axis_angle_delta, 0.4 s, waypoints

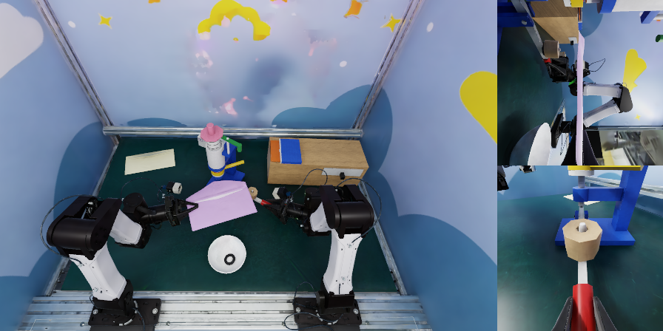R 360 -144 46, 41 88 -24, 91 -42 0, 20. L 289 117 146, 23 -97 -1, -1 -1 100, 2. Camera -131 -47 880, 63 -2 -77, -1 -100 2

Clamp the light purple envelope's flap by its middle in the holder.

right position: 0.0 0.2 4.7; rotation: 0.87 -0.32 0.37 8.4; gripper: 0.9
left position: 0.0 0.0 0.0; rotation: -0.21 -0.25 -0.95 0.1; gripper: 0.0
